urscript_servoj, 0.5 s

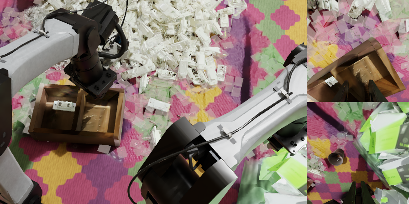R joints -36 99 92 -85 0 -1, 245 -313 182, -2 1 -100, -57 -82 0, 9. L joints -10 96 69 -59 0 12, 305 79 92, 7 -1 -100, -37 -93 -1, 33. Camera -86 -175 870, 45 13 -88, 28 -96 0
servoj([-0.6327, 1.7192, 1.6101, -1.4825, -0.0061, -0.0250]) # right
rq_move(230) # right
servoj([-0.1706, 1.6731, 1.1986, -1.0246, -0.0010, 0.2046]) # left
rq_move(163) # left

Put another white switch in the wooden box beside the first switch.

rq_move(232) # right
servoj([-0.4439, 1.9273, 1.5296, -1.0855, -0.0080, 0.7904]) # left
rq_move(164) # left
